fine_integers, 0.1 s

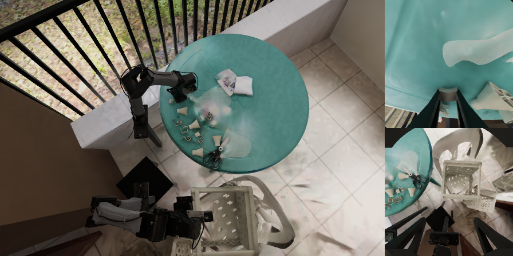R 274 -268 314, 44 3 -90, 3 -100 -2, 92. L 235 353 13, -4 -2 -100, 42 -91 1, 28. Camera 279 -166 1180, 2 27 -96, 100 -7 0
27445,-26819,31407,-30339,-352,-7108,9200,23462,35342,1348,30524,6757,-624,2789

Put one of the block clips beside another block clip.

27441,-26817,31415,-30338,-350,-7110,9200,23639,35917,1348,30626,6755,-156,4366
